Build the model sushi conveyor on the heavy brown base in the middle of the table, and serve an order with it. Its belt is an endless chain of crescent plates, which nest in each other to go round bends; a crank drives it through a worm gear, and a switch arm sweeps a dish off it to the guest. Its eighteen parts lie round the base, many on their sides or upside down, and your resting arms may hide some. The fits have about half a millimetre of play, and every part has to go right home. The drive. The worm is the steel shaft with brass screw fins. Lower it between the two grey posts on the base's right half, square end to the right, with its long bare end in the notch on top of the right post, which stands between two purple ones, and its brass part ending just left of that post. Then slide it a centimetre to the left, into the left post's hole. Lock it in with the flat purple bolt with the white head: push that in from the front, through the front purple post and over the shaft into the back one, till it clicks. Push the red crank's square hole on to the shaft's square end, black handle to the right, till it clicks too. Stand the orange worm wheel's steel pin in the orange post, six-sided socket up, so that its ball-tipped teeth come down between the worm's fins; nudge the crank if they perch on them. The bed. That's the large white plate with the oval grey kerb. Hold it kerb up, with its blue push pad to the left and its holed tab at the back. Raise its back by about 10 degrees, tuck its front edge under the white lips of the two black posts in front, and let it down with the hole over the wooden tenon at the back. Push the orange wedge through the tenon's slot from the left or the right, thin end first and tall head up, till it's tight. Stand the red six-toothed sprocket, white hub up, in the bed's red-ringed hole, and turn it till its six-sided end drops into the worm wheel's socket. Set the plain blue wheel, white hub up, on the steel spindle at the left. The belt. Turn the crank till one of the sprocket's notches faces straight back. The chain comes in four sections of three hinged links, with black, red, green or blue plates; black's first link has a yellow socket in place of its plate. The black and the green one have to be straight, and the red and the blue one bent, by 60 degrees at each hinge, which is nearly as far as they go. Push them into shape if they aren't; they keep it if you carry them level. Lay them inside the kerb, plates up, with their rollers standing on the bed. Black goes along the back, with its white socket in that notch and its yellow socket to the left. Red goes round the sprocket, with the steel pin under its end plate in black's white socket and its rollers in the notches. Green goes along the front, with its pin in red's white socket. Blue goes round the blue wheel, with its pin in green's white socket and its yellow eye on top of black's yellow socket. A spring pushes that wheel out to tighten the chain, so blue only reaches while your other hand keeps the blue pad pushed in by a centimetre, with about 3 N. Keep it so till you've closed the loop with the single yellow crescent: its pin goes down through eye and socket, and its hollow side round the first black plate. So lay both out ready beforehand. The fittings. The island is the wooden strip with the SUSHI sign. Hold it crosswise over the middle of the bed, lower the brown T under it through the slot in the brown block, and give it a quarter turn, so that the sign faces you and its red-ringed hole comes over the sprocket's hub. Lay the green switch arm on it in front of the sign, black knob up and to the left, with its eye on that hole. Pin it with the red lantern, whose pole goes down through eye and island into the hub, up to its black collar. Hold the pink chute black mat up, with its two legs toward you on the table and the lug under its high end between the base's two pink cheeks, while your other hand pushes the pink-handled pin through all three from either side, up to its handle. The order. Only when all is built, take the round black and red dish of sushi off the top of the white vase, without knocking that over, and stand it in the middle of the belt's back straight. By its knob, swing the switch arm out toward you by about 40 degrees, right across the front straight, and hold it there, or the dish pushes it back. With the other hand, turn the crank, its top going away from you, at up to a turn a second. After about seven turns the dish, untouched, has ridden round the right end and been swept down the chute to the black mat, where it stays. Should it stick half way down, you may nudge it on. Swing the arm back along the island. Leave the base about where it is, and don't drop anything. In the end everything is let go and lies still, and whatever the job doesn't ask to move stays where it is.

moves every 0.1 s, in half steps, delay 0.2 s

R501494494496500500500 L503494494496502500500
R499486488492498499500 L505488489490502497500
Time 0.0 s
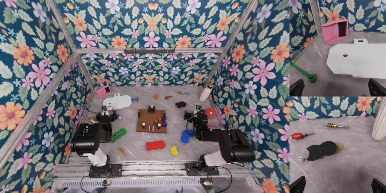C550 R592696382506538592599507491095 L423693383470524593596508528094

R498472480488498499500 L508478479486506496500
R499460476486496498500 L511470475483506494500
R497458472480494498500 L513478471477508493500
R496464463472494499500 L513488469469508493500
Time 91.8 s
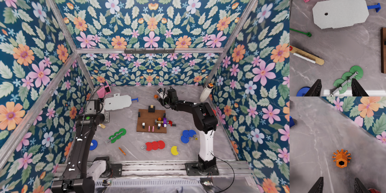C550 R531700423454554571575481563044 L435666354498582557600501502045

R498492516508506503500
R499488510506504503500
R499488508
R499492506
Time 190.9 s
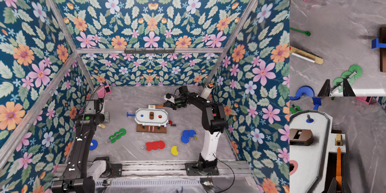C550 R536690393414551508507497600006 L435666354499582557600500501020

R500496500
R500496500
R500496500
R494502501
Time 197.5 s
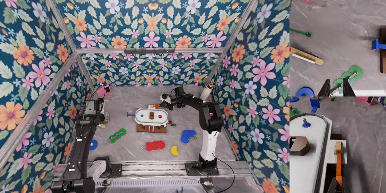C550 R528692393414550507507498600006 L435666354499582557600500501020

R462490500504496504495
R460484496503492508495
R461478492505490511495
R457472489505488513495
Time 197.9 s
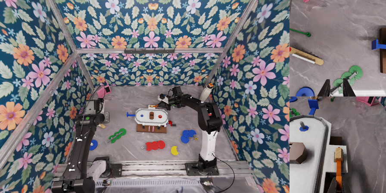C550 R524692393414550508507497600006 L435666354499582557600500501020

R455468487506486515495
R449464486508484517495
R449464486508484517495
R451464487510482515495
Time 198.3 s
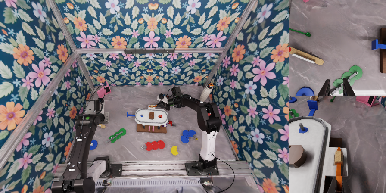C550 R523692393414550508508498600006 L435666354499582557600500501020

R467474492507488511495
R482484496505492507495
R490492499504496504495
R498498502502498500495
R498498502
R496498502
R496498502
R496498502
R496498502
R496498502
R496498502
R496498502
R496498502
R496498502
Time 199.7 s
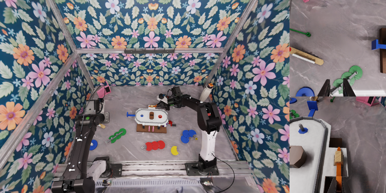C550 R523692393414550508508499600006 L435666354499582557600500501020

R498498502
R498498502
R496498502
R498498502
hold
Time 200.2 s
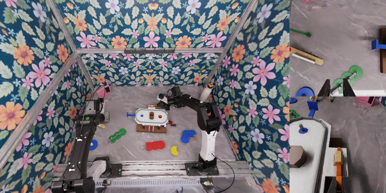C550 R523692393414550507508499600006 L435666354499582557600500501020

R500500500500500500495
R500498500500500500525
R500500500500500500525
R500498500500500500518
R504494504
R505490507
R505490507
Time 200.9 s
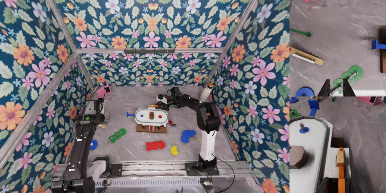C550 R522693393414551506507500600030 L435666354499582557600500501020

R505490507
R505490507
R505490507
R505490507
R505490507
R505490507
R505490507
R505490507
R503490506
R501490506
R502492504
R502492504
R502494502
R502494502
R502494502
R502494502
R502494502
R500494502
R500494502
R500494502
R500494502
R500494502
R508486501
R514478500
R522470498
R527462495
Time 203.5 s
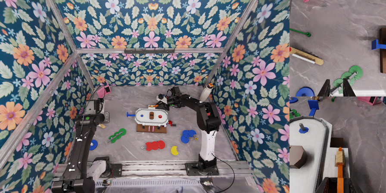C550 R523693393414551506507500600030 L435666354499582557600500501020

R529452491
R532442487
R528440485
R524446482502496504500
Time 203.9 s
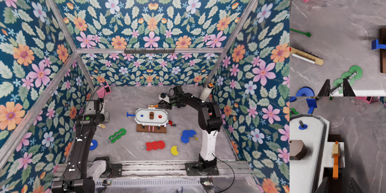C550 R528690395415552508509499600030 L435666354499582557600500501020

R524458479498504504500
R531468477496512504500
R547472473492528503500
R565478477490542503500
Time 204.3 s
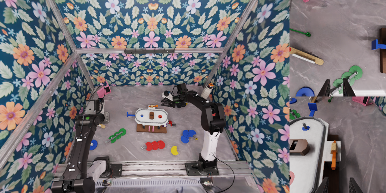C550 R533685394415552511511498599030 L435666354499582557600500501020

R589480481488560501500
R606480491488572501500
R623482493486586498509
R635486497486596498509
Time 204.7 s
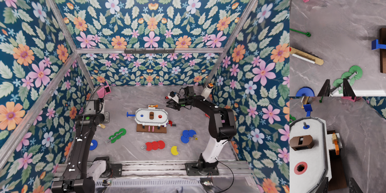C550 R546682389420553528535505593030 L435666354499582557600500501020

R645492496484602498505
R651498496484606498500
R655506495482608500500
R658514489482608500500
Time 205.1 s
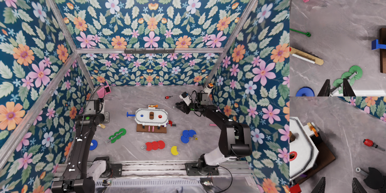C550 R568680386442557558575509566038 L435666354499582557600500501020

R661522485480608500500
R663528482482610498500
R661532477482610498500
R662538471482610498500
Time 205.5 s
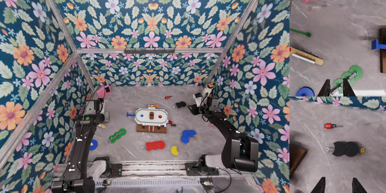C550 R592681385478564574597512519038 L435666354499582557600500501020

R656538469482604496500
R649540466484600496500
R632544468484588498500
R620540473486580496500
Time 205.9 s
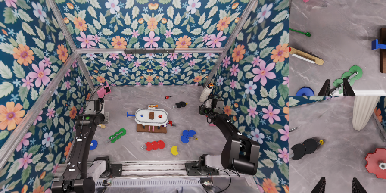C550 R614686382515570570595511469038 L435666354499582557600500501020

R594530488492560495500
R574528500497546494500
R551526508500528496500
R539518514503518494500
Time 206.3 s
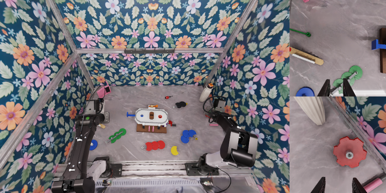C550 R629693379534576556581507441038 L435666354499582557600500501020

R527504515507512495500
R519492514507510493500
R517488512507508493500
R515490510507508495500
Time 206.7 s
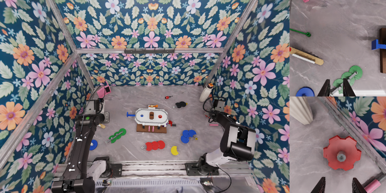C550 R631697379537576553578506437038 L435666354499582557600500501020

R515492508505508494500
R513494507505506494500
R513494507505506494500
R513494507505506494500
